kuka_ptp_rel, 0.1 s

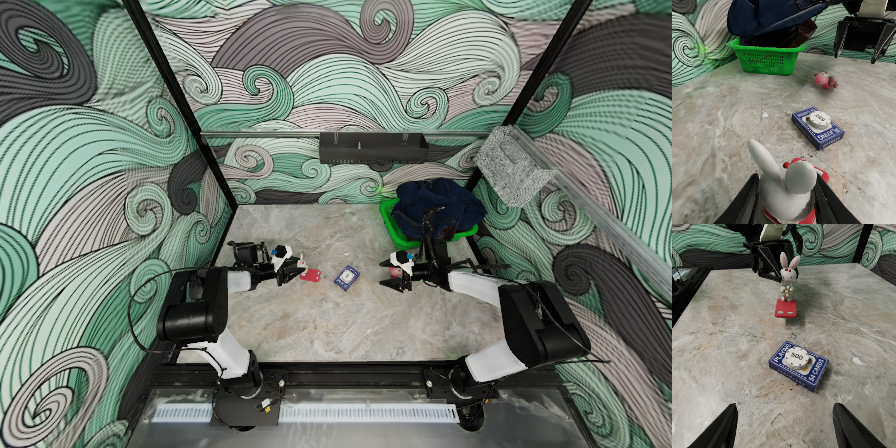R joints 8 94 41 2 -65 -48, 297 -104 123, 13 94 -33, 99 -14 1, 67. L joints 8 101 38 15 70 45, 340 187 103, 35 -91 -23, -93 -36 2, 37. Camera -58 59 799, 65 0 -76, 0 -100 0

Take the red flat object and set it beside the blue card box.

R: PTP_REL {A1 0.00, A2 0.06, A3 -0.04, A4 0.06, A5 0.00, A6 -0.01}
R: GRIP(68.1)
L: PTP_REL {A1 1.08, A2 0.44, A3 -0.76, A4 1.90, A5 0.01, A6 -0.53}
L: GRIP(0.0)
